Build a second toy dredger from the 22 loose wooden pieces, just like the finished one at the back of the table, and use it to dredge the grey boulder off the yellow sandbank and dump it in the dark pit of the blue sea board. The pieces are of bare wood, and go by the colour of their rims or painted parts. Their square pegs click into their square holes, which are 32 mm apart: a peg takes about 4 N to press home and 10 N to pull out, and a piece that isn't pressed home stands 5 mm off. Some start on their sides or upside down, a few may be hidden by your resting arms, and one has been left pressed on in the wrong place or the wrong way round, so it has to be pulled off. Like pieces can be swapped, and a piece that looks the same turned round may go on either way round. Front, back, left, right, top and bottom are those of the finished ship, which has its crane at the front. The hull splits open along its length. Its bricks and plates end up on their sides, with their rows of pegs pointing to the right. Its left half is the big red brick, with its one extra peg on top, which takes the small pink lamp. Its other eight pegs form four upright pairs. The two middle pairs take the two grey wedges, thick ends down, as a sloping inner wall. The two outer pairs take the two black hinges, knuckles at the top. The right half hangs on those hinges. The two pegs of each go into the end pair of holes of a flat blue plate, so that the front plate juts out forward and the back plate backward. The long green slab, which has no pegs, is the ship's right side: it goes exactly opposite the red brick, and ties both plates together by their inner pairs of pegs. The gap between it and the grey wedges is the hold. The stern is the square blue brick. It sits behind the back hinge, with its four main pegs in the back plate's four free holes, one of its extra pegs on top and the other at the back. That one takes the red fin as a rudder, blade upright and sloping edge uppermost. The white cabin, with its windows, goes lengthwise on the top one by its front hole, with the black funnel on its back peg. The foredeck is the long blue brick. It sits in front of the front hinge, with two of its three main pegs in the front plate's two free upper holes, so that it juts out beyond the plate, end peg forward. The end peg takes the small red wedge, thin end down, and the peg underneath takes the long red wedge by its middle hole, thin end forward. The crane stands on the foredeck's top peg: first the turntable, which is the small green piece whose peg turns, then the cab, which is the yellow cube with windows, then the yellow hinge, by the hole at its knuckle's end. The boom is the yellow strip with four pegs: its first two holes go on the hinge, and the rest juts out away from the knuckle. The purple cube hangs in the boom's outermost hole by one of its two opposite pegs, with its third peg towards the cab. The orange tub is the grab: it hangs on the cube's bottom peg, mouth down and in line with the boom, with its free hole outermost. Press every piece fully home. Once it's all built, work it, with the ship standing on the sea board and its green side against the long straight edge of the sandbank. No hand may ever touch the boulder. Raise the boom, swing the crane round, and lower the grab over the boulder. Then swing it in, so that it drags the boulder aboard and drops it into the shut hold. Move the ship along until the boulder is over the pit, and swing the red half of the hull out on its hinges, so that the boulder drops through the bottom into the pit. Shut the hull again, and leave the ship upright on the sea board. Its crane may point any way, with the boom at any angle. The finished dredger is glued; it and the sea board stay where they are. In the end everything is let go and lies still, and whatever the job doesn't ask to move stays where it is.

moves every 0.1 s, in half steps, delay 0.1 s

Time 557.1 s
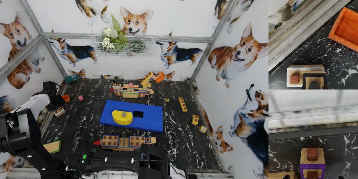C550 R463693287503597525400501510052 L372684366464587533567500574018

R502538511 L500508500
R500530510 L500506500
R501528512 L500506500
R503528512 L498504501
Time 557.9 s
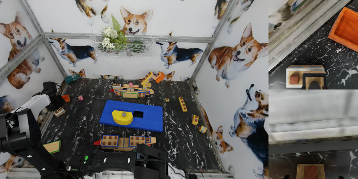C550 R462699287502597525400500509052 L372684366464587533567499574018

R506514508 L500504500
R506514508 L500504500
R508514509 L500504500
R508514509 L500504500
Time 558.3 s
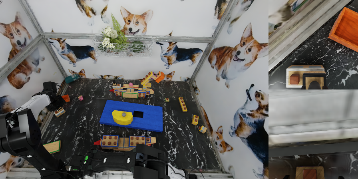C550 R462700287502597525400500509052 L372684366464587533567499575018

R507512507 L500504500
R503506505 L500504500
hold
hold
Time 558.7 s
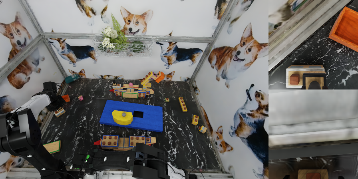C550 R463701288503597525400500510052 L372684366464587533567499575018

hold
hold
hold
R500500500500500500460 L500502500
R500500500500500500460
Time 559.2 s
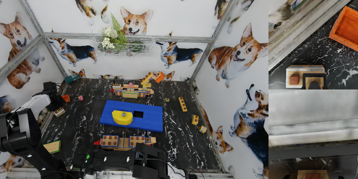C550 R463701288503597525400500510043 L372685366464587533567500575018

R500500500500500500467
R500500500500500500470
R500500500500500500470
R500500500500500500470
